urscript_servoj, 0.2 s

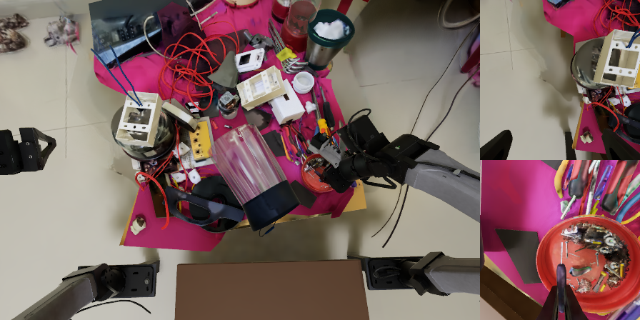R joints 32 96 63 -47 -12 -7, 257 -183 62, 3 28 -96, 63 -75 -20, 7. L joints 13 76 99 -83 6 11, 276 443 314, 50 3 -87, 2 -100 -2, 92. Camera 113 63 730, 29 -2 -96, -3 -100 1
servoj([0.5551, 1.6684, 1.1079, -0.8219, -0.2152, -0.1147]) # right
rq_move(234) # right
servoj([0.2321, 1.3261, 1.7324, -1.4489, 0.0987, 0.1919]) # left
rq_move(0) # left

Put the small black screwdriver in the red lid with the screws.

servoj([0.5653, 1.6745, 1.0399, -0.7133, -0.2136, -0.1308]) # right
rq_move(244) # right
